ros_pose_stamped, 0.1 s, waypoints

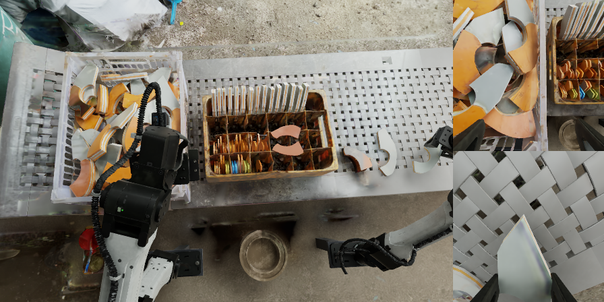R 327 -598 55, 2 0 -100, -60 -80 -1, 53. L 276 254 311, 48 1 -87, 0 -100 -1, 94. Camera 139 141 914, 24 -3 -97, -5 -100 2
right_pose: {position: {x: 0.3273, y: -0.5977, z: 0.0553}, orientation: {x: -0.949, y: 0.316, z: -0.011, w: 0.002}}
right_gripper: {position: 0.0533}
left_pose: {position: {x: 0.2763, y: 0.2539, z: 0.3105}, orientation: {x: -0.968, y: 0.001, z: -0.250, w: 0.005}}
left_gripper: {position: 0.0940}

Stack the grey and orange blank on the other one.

right_pose: {position: {x: 0.3450, y: -0.5292, z: 0.0825}, orientation: {x: -0.988, y: 0.153, z: -0.024, w: 0.001}}
right_gripper: {position: 0.0350}
left_pose: {position: {x: 0.2762, y: 0.2540, z: 0.3106}, orientation: {x: -0.968, y: 0.001, z: -0.250, w: 0.005}}
